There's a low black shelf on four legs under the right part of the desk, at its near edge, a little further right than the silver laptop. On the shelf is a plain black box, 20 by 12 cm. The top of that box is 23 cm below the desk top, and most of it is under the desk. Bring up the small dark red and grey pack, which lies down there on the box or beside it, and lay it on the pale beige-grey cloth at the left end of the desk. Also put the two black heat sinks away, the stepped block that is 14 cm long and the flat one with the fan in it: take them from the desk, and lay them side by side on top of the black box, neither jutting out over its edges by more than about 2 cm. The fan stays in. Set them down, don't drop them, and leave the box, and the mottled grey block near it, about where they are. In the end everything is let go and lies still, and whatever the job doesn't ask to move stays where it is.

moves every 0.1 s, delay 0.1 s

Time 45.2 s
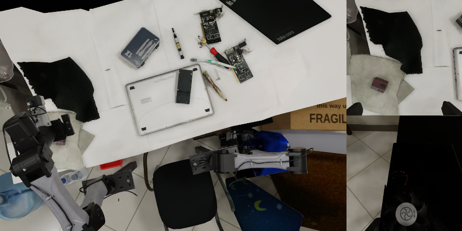C586 R566864262479556580597501524056 L404736260486588546597503524092

R500500500500500501537
R500500500500500501537
R500500500500500501525
hold
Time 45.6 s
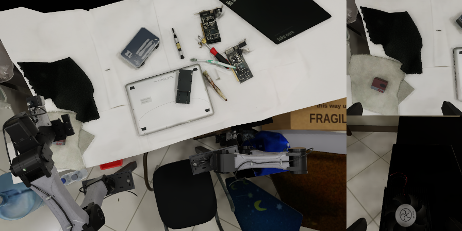C586 R566863262479556581597501524091 L404736260486588546597503524092

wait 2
R500499498499500503500
R500496497498500506500
R504492495497500509500
R511490493496501509500
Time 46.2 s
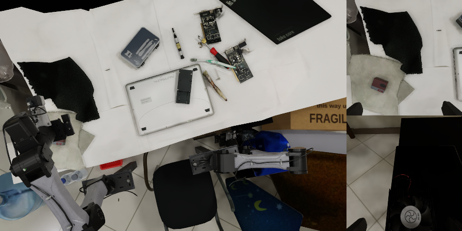C586 R565863262478555581597504524091 L404736260486588546597503524092

R523488489495503506500
R530487486494505504500
R533483482494506503500
R535480479494507502500
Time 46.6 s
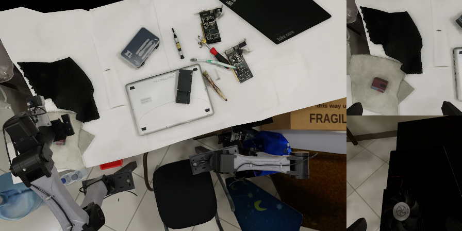C586 R570858260477554581597514519091 L404736260486588546597503524092

R537472478494509500500
R539466478494510499500
R538454481494510499500
R534445483495511502500
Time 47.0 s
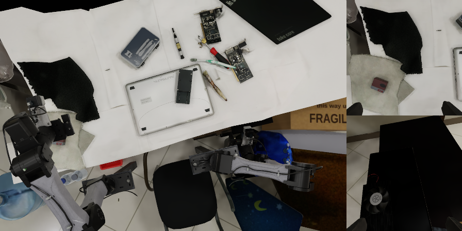C586 R584849255488557581599511507091 L404736260486588546597503524092

R527437485495511504500
R523434485495511505500
R514431489496509506500
R508430492496507506500
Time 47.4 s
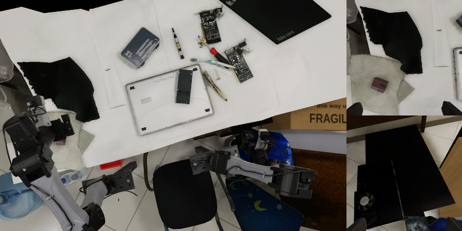C586 R596829251499560580600506497091 L404736260486588546597503524092

R497434500496504507500
R492438506496503507500
R486444515496502506500
R482448523496502505500
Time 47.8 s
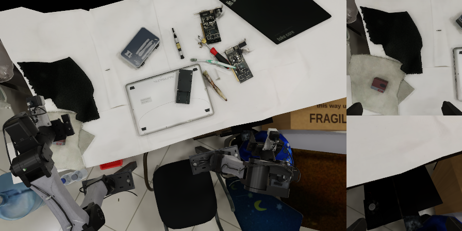C586 R597808252502561579600506492091 L404736260486588546597503524092

R480457527496502504500
R478465528496503504500
R477475528496505505500
R479479527495506504500
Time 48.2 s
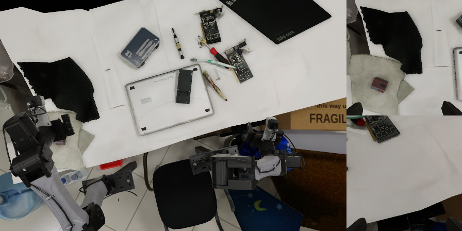C586 R589794263499562578600507496091 L404736260486588546597503524092

R483481525495507501500
R486482524496507498500
R487484523496508496500
R488484524497509494500
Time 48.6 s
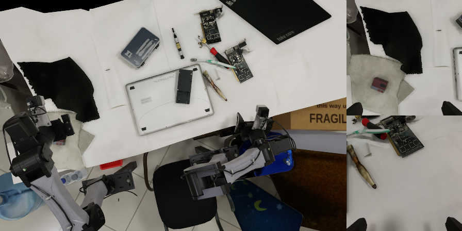C586 R577789272492565575599513499091 L404736260486588546597503524092

R489484523498510493500
R489484522499511492500
R490483521501512491500
R489483520502512490500
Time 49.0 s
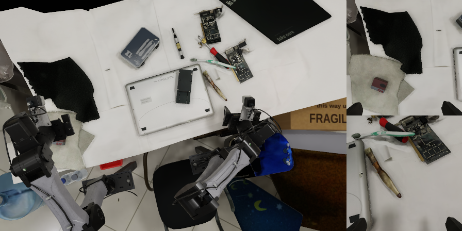C586 R563787278489570571599514501091 L404736260486588546597503524092

R489483519503513490500
R489482520505514490500
R488482519507516490500
R488480519509517490500
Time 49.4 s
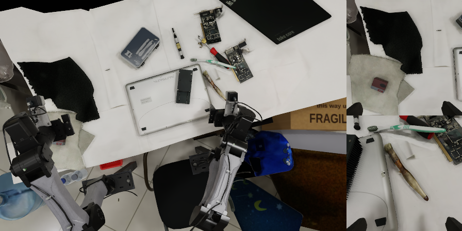C586 R551787280488575566599512504091 L404736260486588546597503524092

R488478520511518491500
R488476520513518493500
R486474521515519494500
R483473523515518495500
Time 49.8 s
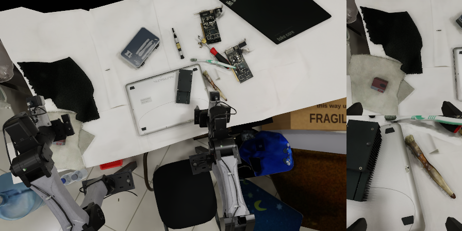C586 R538789279492579561600506506091 L404736260486588546597503524092

R479470524517518497500
R476465526519518499500
R475462526521517502500
R482462527521517504500
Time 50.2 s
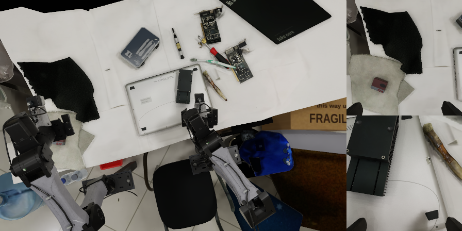C586 R527793276500582557600497504091 L404736260486588546597503524092

R485465526520516505500
R485466524519514506500
R482467523518512506500
R486468522517511505500
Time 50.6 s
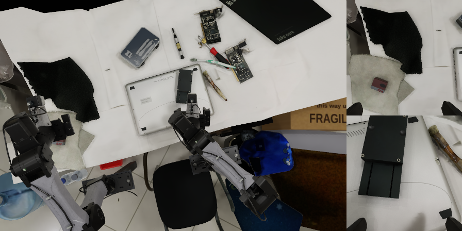C586 R521792276506581559600494498091 L404736260486588546597503524092

R489469522517510505500
R490470520516508505500
R490471519515507504500
R489472519514507504500
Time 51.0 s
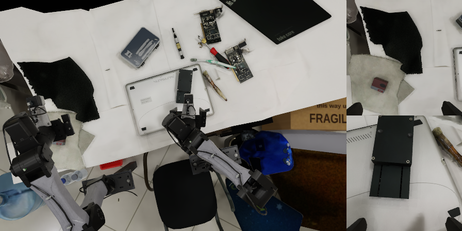C586 R517792276507579561600495495091 L404736260486588546597503524092

R489472519514506504500
R490473518514506504500
R492473518514506503500
R494473519514506503500
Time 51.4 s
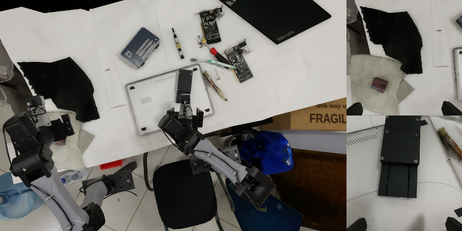C586 R514792276507579561600495495091 L404736260486588546597503524092

R497473519513506503500
R498473519513506503500
R498473519513505503500
R497473519513505503500
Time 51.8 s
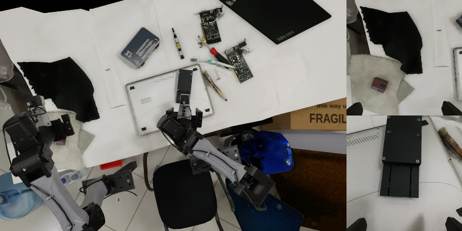C586 R514791276507578562600495494091 L404736260486588546597503524092

R498477517512505503500
R500482513510504502500
R500487510508503502500
R499491507506502502500
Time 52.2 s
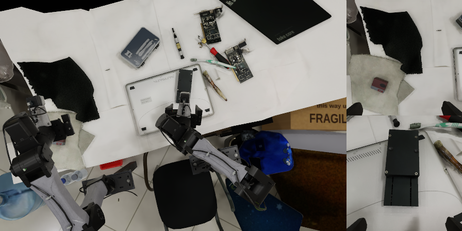C586 R513787279509574567600496491091 L404736260486588546597503524092

R498493504504501502500
R498496502
hold
hold
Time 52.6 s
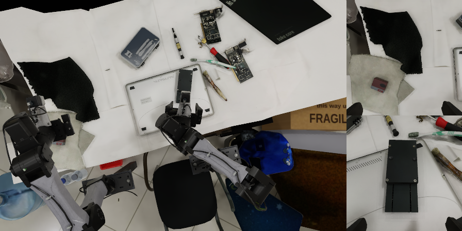C586 R513785281509571570599498489091 L404736260486588546597503524092

hold
hold
R496497509500497501500
R492494519500495502500
R491493529501495502500
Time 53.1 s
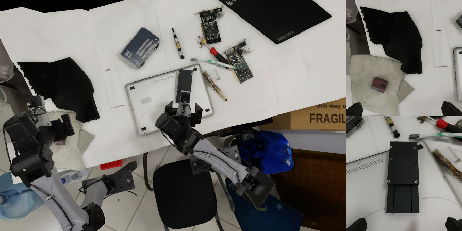C586 R513784282508570571599499489091 L404736260486588546597503524092

R492496535501496501500
R493506535500495500500
R493513534500495500500
R493521529501495500500
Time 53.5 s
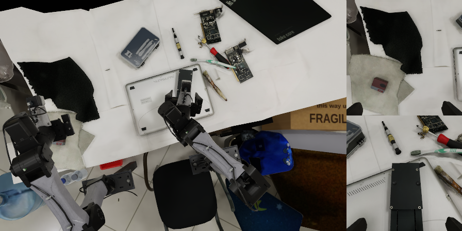C586 R513782292508568573599502487091 L404736260486588546597503524092

R493527526501495500500
R495533518500495500500
R499537511498496499500
R499533505498496499500
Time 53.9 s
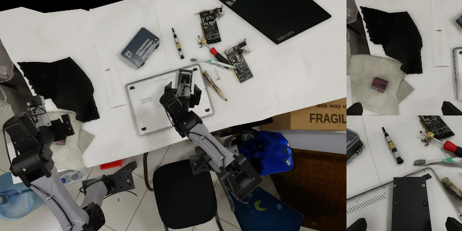C586 R512786300508566575599503487091 L404736260486588546597503524092

R499529503498496500500
R500527500497497500500
R502527499496497499500
R502526497496497498500
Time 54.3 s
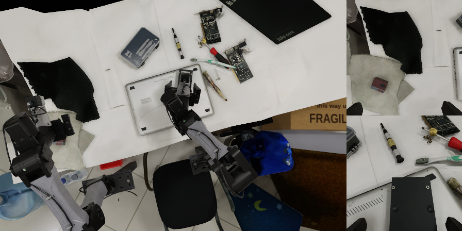C586 R512792302508565576599503487091 L404736260486588546597503524092

R503526495495497498500
R504526493494497497500
R506526492494497497500
R507526491493498497500
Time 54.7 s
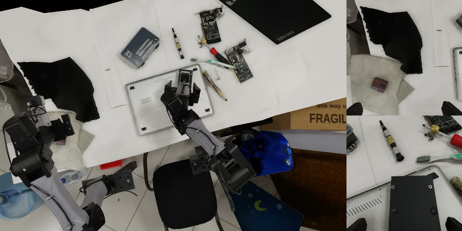C586 R512794303508565576599503487091 L404736260486588546597503524092

R506525491493498497500
R505522492494497497500
R504520492494497497500
R504519492494497498500
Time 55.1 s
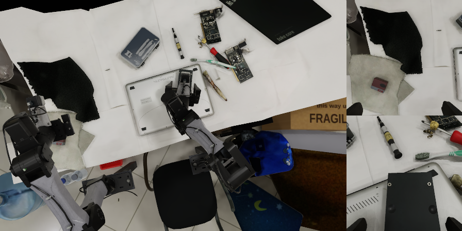C586 R513796302509566575599502487091 L404736260486588546597503524092

R504519493494497498500
R504519493494497498500
R503517493495498498500
R501510495497498498500
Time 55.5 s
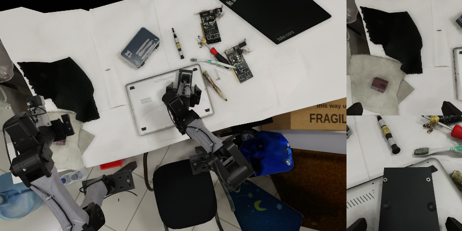C586 R514799301509568573599500487091 L404736260486588546597503524092

R500504498
hold
hold
hold
